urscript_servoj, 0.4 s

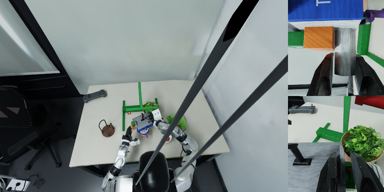R joints -73 -44 35 -3 98 45 -42, 398 -22 223, 81 41 -42, 43 -90 -5, 18. L joints -11 36 -15 -33 58 19 -23, 341 122 160, 97 -24 -8, -9 -3 -100, 25. Camera -59 41 1023, 62 -3 -78, -6 -100 -1
servoj([-1.2828, -0.7685, 0.6183, -0.0550, 1.7069, 0.7934, -0.7283]) # right
rq_move(200) # right
servoj([-0.1839, 0.6358, -0.2680, -0.5706, 1.0143, 0.3342, -0.3952]) # left
rq_move(179) # left

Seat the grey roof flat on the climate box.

servoj([-1.2588, -0.8217, 0.5799, -0.1422, 1.7736, 0.7992, -0.7778]) # right
rq_move(196) # right
servoj([-0.1791, 0.6347, -0.2647, -0.5669, 1.0097, 0.3298, -0.3899]) # left
rq_move(255) # left
